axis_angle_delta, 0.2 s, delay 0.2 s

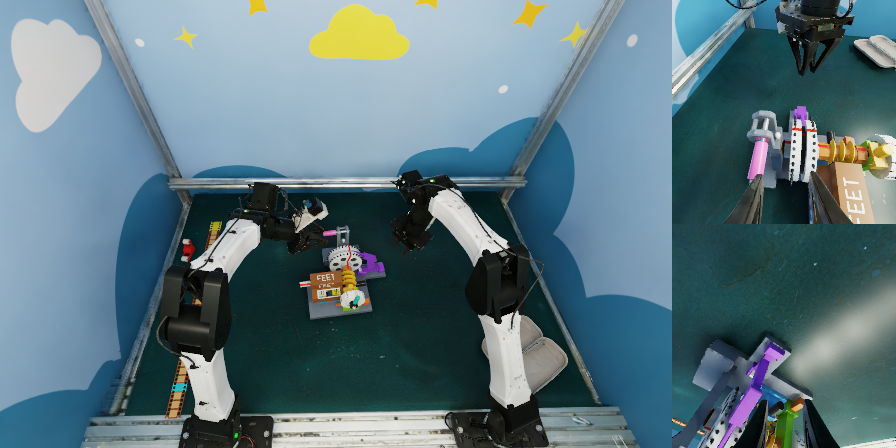R 429 -127 125, 2 18 -98, -73 -67 -13, 27. L 427 95 188, 21 -83 -52, -97 -23 -2, 34. Camera -112 78 906, 63 -3 -78, -2 -100 2

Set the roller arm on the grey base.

right position: 0.5 -6.0 0.4; rotation: -0.19 -0.30 0.93 25.0; gripper: 2.7
left position: 1.3 1.0 -0.2; rotation: -0.12 0.28 -0.95 4.1; gripper: 3.4
